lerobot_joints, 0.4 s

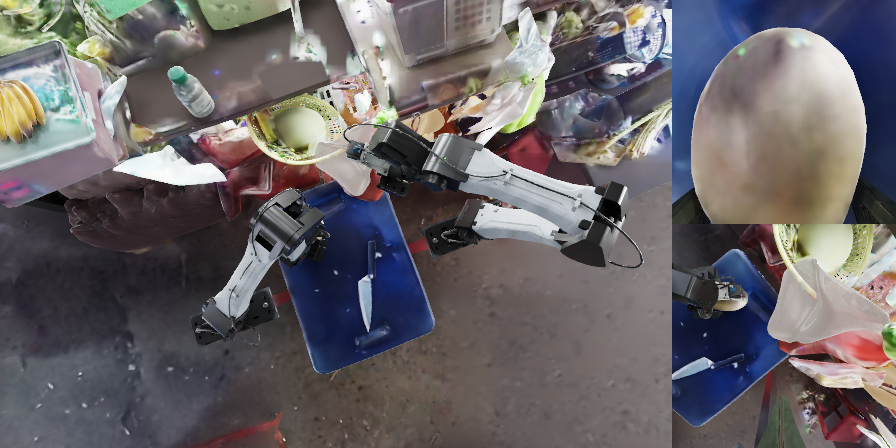R joints 43 63 51 -55 0 -8, 183 -144 48, 29 26 -92, 77 -64 6, 0. L joints -60 150 37 34 -4 -19, 139 95 -325, 16 -13 -98, -64 -77 0, 92. Camera 4 -1 867, 13 -1 -99, -35 -94 -4
{"right_j1.pos": 42.6, "right_j2.pos": 63.4, "right_j3.pos": 51.1, "right_j4.pos": -55.0, "right_j5.pos": 0.0, "right_j6.pos": -8.4, "right_grip.pos": 0, "left_j1.pos": -59.7, "left_j2.pos": 149.8, "left_j3.pos": 37.0, "left_j4.pos": 33.8, "left_j5.pos": -4.1, "left_j6.pos": -19.5, "left_grip.pos": 100}

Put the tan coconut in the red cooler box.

{"right_j1.pos": 42.6, "right_j2.pos": 63.4, "right_j3.pos": 51.1, "right_j4.pos": -55.0, "right_j5.pos": 0.0, "right_j6.pos": -8.4, "right_grip.pos": 0, "left_j1.pos": -57.7, "left_j2.pos": 149.8, "left_j3.pos": 40.1, "left_j4.pos": 30.6, "left_j5.pos": -3.3, "left_j6.pos": -16.7, "left_grip.pos": 100}
